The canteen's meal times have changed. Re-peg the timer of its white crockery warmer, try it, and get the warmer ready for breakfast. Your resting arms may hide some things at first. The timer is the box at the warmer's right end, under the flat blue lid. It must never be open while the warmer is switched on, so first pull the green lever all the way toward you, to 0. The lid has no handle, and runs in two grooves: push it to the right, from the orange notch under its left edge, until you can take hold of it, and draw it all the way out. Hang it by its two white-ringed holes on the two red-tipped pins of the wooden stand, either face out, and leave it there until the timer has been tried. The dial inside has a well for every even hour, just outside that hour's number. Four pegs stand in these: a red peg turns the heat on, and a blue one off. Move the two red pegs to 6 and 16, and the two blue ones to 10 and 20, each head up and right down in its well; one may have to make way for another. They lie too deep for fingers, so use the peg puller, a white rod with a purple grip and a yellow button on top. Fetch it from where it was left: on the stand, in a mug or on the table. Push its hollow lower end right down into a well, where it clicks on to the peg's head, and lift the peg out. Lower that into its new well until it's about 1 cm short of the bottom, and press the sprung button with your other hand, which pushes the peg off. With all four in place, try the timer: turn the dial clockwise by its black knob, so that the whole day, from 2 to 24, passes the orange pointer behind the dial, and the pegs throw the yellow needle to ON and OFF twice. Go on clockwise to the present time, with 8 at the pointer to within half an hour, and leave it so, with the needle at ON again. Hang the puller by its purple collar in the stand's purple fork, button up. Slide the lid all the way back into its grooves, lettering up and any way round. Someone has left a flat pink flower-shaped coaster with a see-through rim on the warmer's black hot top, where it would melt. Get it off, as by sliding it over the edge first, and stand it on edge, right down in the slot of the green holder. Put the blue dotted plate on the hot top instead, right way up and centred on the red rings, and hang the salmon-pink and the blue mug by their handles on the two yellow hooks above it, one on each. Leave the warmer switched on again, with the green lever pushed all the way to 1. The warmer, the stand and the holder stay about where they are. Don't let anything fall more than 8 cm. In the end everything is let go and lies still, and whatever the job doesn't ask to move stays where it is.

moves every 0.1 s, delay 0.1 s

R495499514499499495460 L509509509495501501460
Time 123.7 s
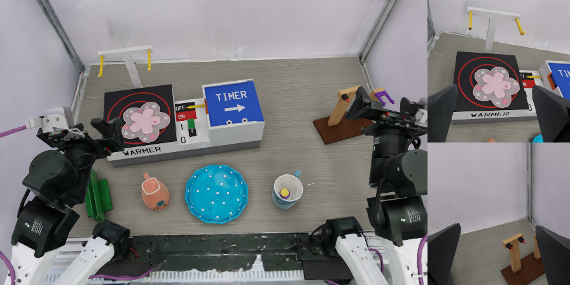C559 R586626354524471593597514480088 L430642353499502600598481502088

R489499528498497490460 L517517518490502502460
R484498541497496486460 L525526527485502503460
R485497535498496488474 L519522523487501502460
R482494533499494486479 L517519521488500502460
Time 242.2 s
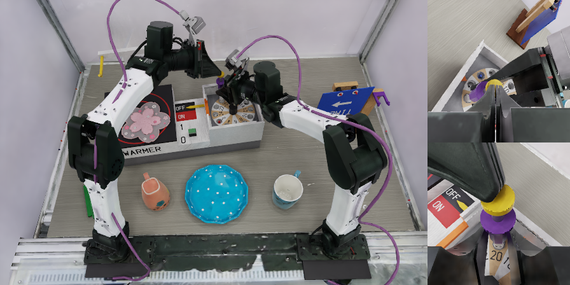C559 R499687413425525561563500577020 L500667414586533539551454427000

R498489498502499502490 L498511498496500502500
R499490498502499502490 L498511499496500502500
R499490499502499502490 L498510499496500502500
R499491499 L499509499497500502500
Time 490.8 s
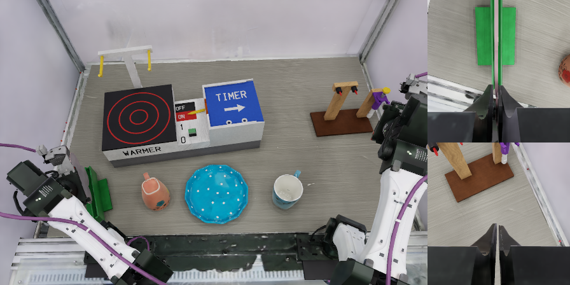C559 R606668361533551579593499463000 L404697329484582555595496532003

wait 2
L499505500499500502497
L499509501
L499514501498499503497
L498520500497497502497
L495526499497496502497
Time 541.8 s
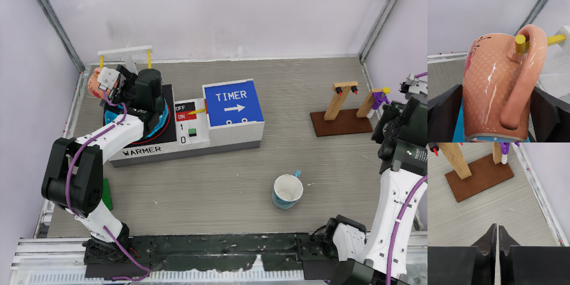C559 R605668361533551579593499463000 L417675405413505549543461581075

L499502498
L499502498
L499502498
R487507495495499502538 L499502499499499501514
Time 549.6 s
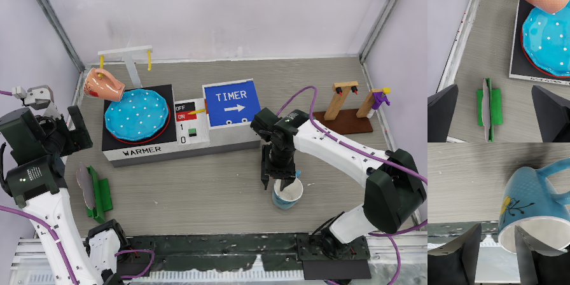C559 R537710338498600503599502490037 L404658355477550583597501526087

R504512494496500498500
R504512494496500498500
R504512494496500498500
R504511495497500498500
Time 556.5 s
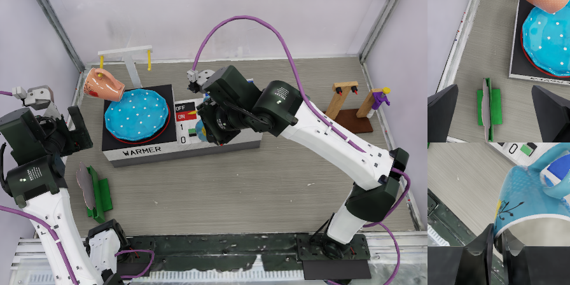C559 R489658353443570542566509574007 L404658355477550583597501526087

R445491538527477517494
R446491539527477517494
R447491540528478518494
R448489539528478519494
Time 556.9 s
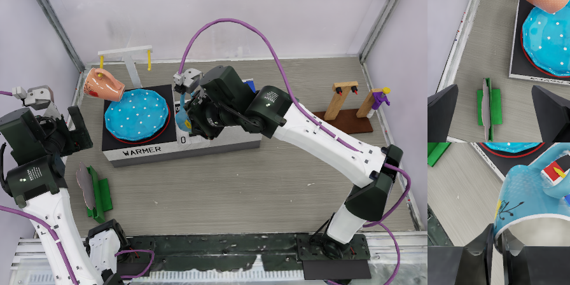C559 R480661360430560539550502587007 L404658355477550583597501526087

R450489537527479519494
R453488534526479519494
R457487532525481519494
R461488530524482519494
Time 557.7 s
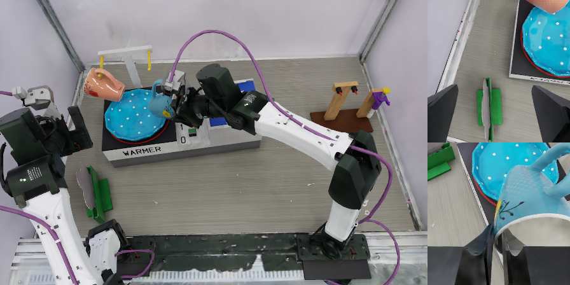C559 R465669374413540528524486596007 L404658355477550583597501526087

R473493525520486516494
R476495524519488515494
R480495522517490514494
R483493519515493513494
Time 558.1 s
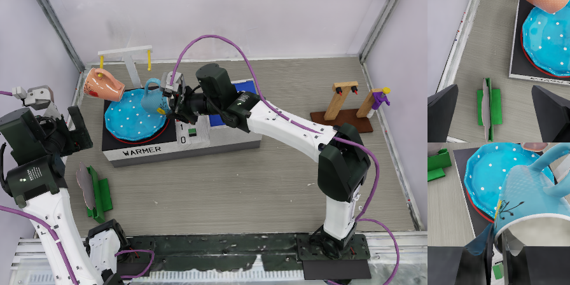C559 R461674380409534523517480597007 L404658355477550583597501526087

R485490516514494512494
R487488514513495511494
R489488513512495510494
R489488513511496510494
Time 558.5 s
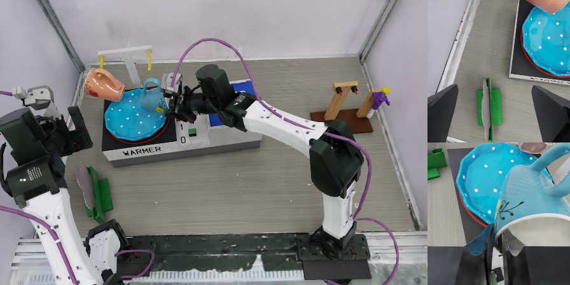C559 R460676383407532521515479597007 L404658355477550583597501526087

R490489513511497510494
R489488514511497510494
R490485512512497510494
R490483510512497510494
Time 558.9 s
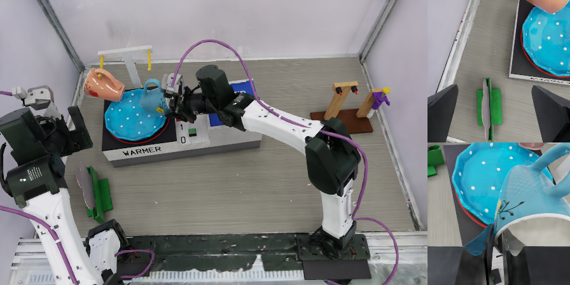C559 R460679384408532521515479597007 L404658355477550583597501526087

R490481508512497510494
R490479507512497510494
R491480507511497510494
R491480507511497510494
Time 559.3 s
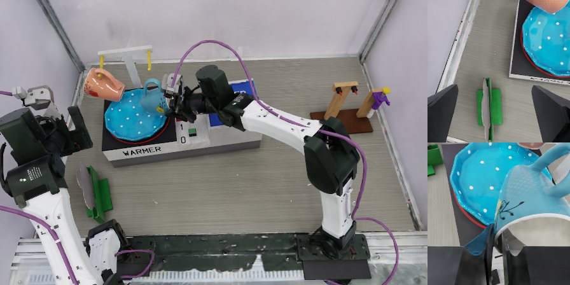C559 R459679385407531521514478597007 L404658355477550583597501526087

R491481507510497510494
R492483507509498509494
R494485506508499507494
R495486505507499506494
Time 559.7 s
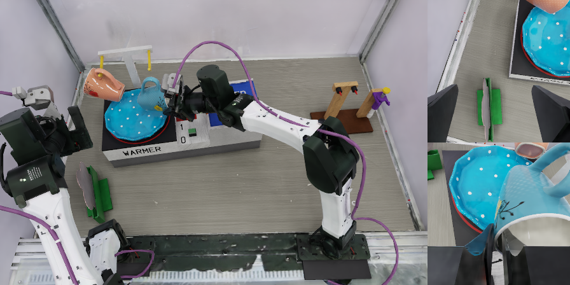C559 R458677386406527520513475596007 L404658355477550583597501526087

R496486504505500505494
R497487503504500505494
R498491503503500503494
R499495502
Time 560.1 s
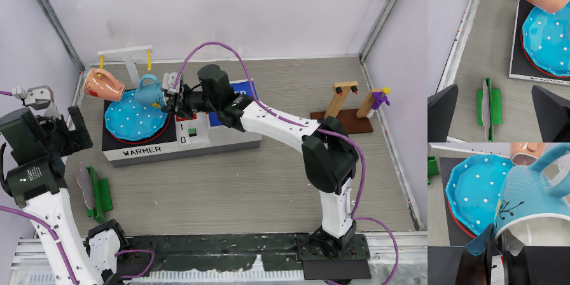C559 R457674386404522520513471595007 L404658355477550583597501526087

hold
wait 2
R500500504499501500494
R500500508
R499500512500502500494
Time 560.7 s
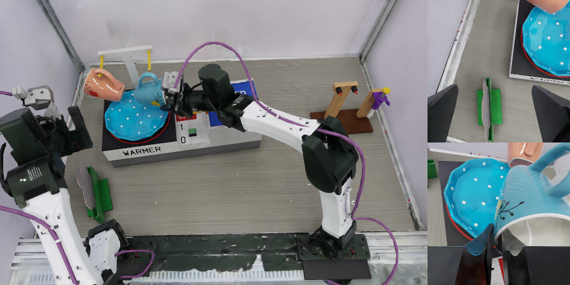C559 R457674387404521520513470595007 L404658355477550583597501526087

R497498515
R495492516501502502494
R494485516503502503494
R495482516503502504494
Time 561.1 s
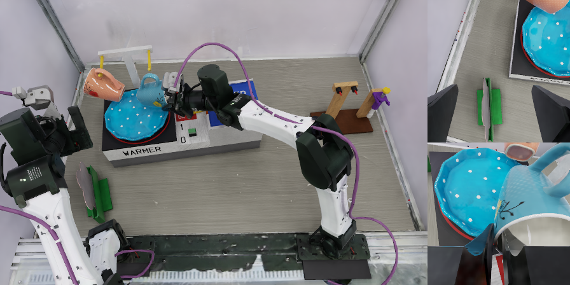C559 R457679391405523522515472595007 L404658355477550583597501526087

R495481516503502504494
R495482518503502504494
R494483518503502503494
R494485519503503503494
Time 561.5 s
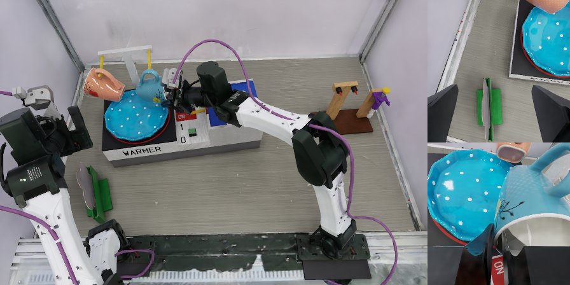C559 R455678394405522521515471595007 L404658355477550583597501526087

R497487524503505503494
R499490526502506502494
R501492527501507502494
R503493528501508501494
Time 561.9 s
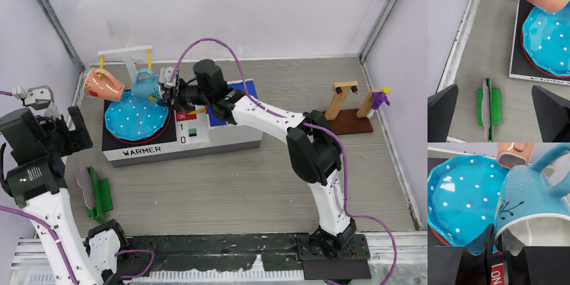C559 R452679395404520518511470595007 L404658355477550583597501526087

R506493527501509501494
R508496527500510501494
R510498527499511500494
R510501527498511500494
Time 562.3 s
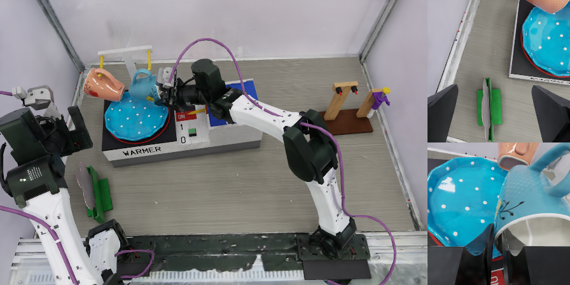C559 R451679396403520517510469595007 L404658355477550583597501526087

R511502526498511499494
R511502526498511499494
R512501526498511499494
R512499525498511499494
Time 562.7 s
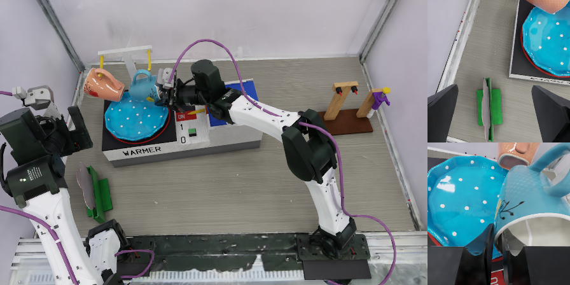C559 R451681397404520517510470595007 L404658355477550583597501526087

R511494522499510500494
R510490520499509500494
R509490519499509501494
R509489518500509501494
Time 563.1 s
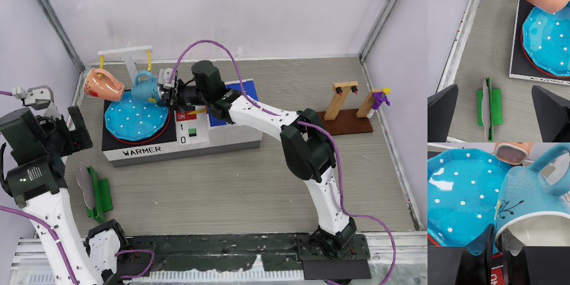C559 R452683398404522518511471595007 L404658355477550583597501526087

R508490518500508501494
R508490518501508501494
R507490517501508501494
R507490517502508502494
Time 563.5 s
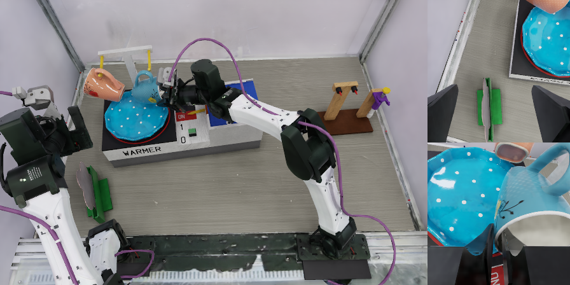C559 R452683397404523518511472595007 L404658355477550583597501526087

R507490517502508502494
R507490517503508502494
R507490517503508502494
R507490517503508502494
R506490517503508502494
R507490517502508502494
R507490517503508502494
R500500500500500500494
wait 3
R501500495
R502500488499499499494
R503500482
R504500476499498499494
R506498471499497499494
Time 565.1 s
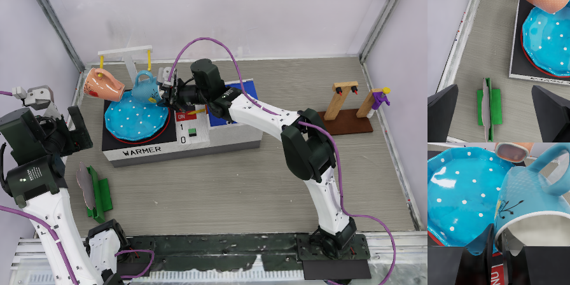C559 R452683397405524518512473595007 L404658355477550583597501526087

R506495467499497499494
R503485461501493501494
R499475454503490503494
R499472453503489504494
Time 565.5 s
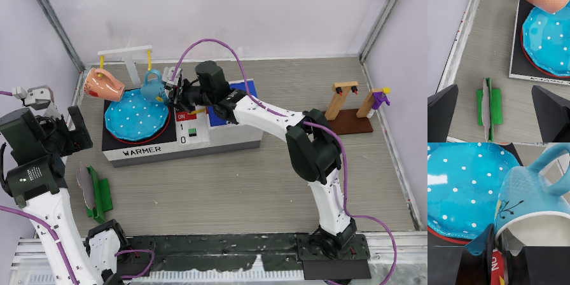C559 R458683399408526527520473594007 L404658355477550583597501526087

R498470453504489504494
R498468454505489505494
R497464454507489506494
R495469455506488505494
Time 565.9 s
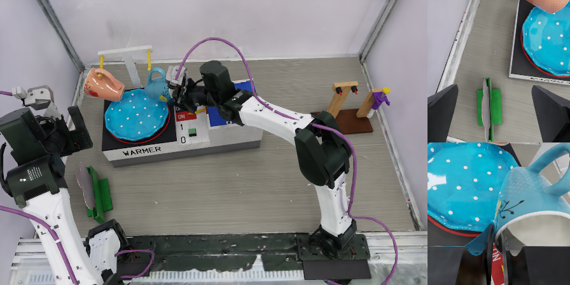C559 R461679396408526530523473594007 L404658355477550583597501526087

R492479458505488504494
R488486461504487504494
R487488461504486503494
R486488461504486503494
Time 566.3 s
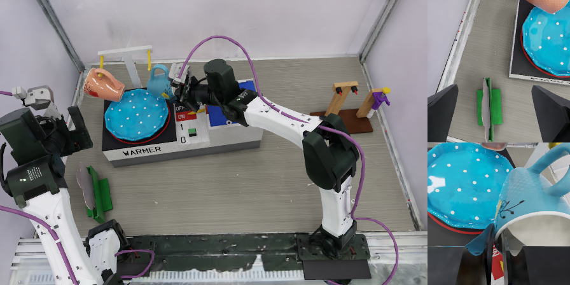C559 R463676396409525532525473593007 L404658355477550583597501526087

R486488461504486503494
R487489461504486503494
R486488461504486503494
R487489463504486503494
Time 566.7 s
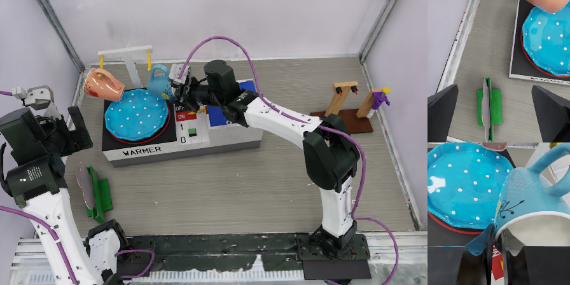C559 R462676394408524531524472593007 L404658355477550583597501526087

R488491470503488502494
R492498481502491501494
R498506493500495499494
R501511501498498498494
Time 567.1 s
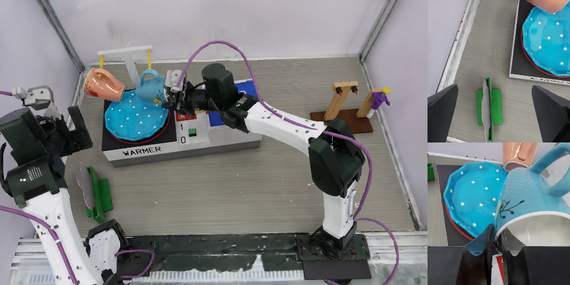C559 R458670385404519522515468594007 L404658355477550583597501526087

R502512503497500498494
R502510504497501498494
R501510503498501498494
R501509503498501498494
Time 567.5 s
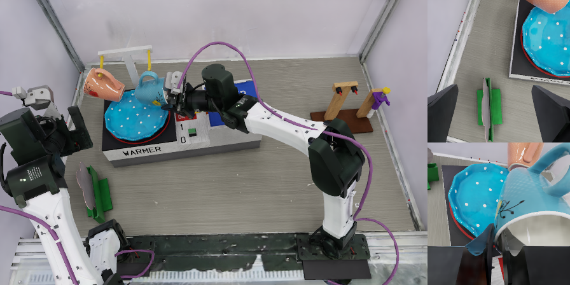C559 R458671385404519520514468594007 L404658355477550583597501526087

R501509503498501498494
R501509503498501498494
R501509503498501498494
R501509503
R500508502
R500507502
R499506501
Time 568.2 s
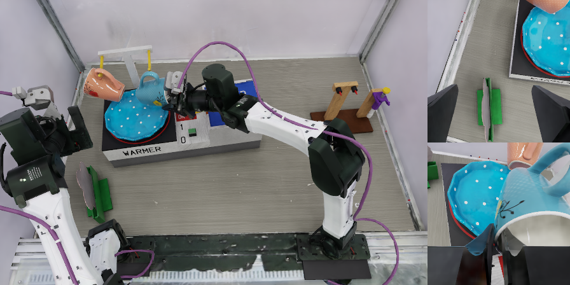C559 R459672385404520520514469594007 L404658355477550583597501526087

R499503501
hold
R500498500
R500497500
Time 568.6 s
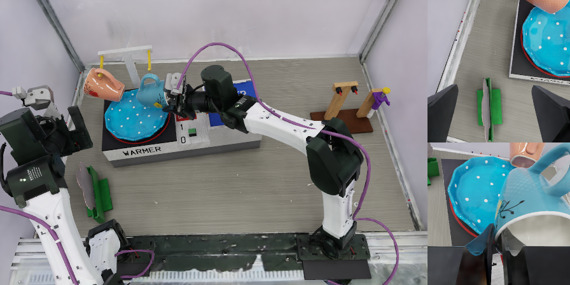C559 R459674385404521520513470595007 L404658355477550583597501526087

R500497500
R500497500
R500497500
R500497500
R500497500
R500497500
R497496505
R494496509501500502494
R493496514
R493494518502501502494
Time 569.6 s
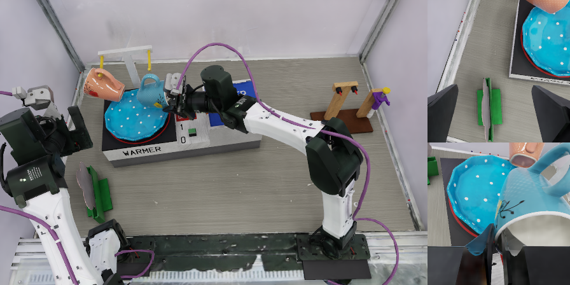C559 R458675386405523521513471595007 L404658355477550583597501526087

R493489520503502503494
R494483520503502504494
R494481519504502504494
R493482519504501504494
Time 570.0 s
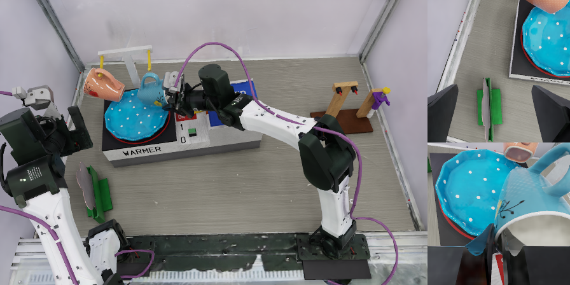C559 R457676391405522522515471594007 L404658355477550583597501526087

R494485519503502504494
R494487520503502503494
R494489521503502503494
R494489523503502503494
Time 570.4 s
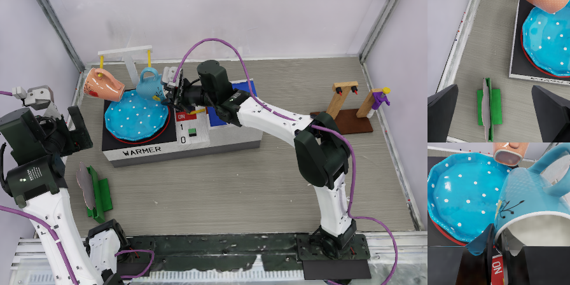C559 R456676395405521524517470594007 L404658355477550583597501526087

R496492523502502503494
R497495521502502502494
R497496517
R497497512
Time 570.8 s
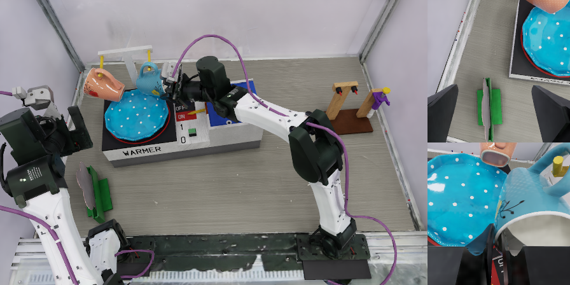C559 R455677400406520526519469593007 L404658355477550583597501526087

R496496509501501501494
R497495506
R498497506500501501494
R498499507
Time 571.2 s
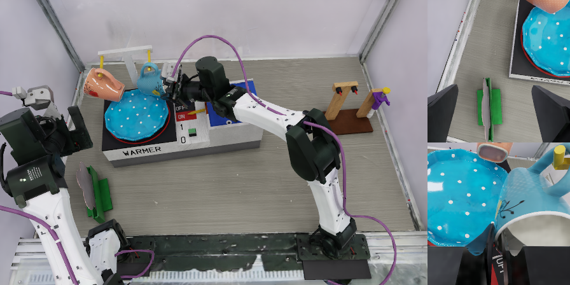C559 R455679401406521526519469593007 L404658355477550583597501526087

R498499506
R498499506
R498498506
R498498506
R498498506
R499498505
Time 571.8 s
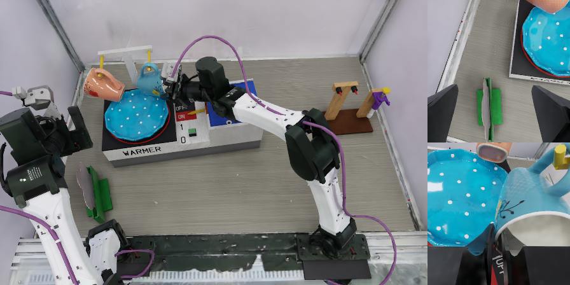C559 R454679401406520526519469593007 L404658355477550583597501526087

R500497504
R501497502
R500497502
R500497501
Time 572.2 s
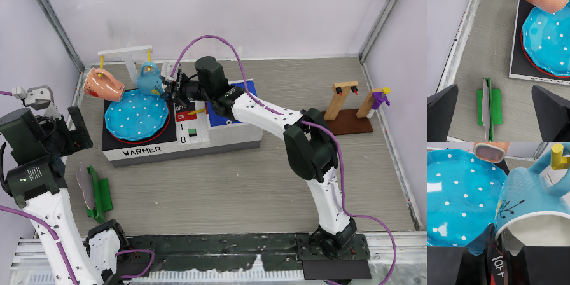C559 R454679402406520527520469593007 L404658355477550583597501526087

R501497501
R501497499
R501498499
R501498499
R501498499
R501498499
R500498499
R501498499
R500498499
hold
R501498499
R500498499500499500532
R500499499500499500532
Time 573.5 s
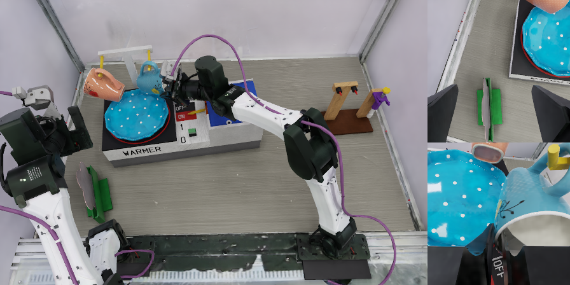C559 R454679403406520527520469593009 L404658355477550583597502526087

R500499499500499500528
R501507496
R500512494497499497500
R500512494497499497500
